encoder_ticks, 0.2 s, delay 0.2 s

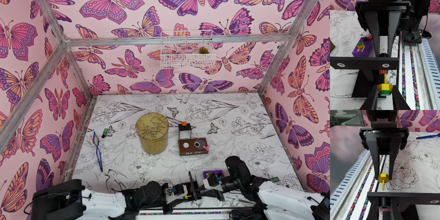R joints 35 61 7 15 -58 -34, 87 -63 101, -16 93 -33, 98 17 0, 15. L joints -72 69 7 37 8 4, 74 1 91, 14 -90 -42, -99 -16 0, 21. Camera -117 66 887, 64 0 -77, -2 -100 -2
2449,2741,2132,2217,1385,1658,15,1231,2833,2125,2471,2141,2093,21

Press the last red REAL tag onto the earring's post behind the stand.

2453,2738,2122,2219,1390,1664,9,1217,2865,2134,2514,2123,2087,11
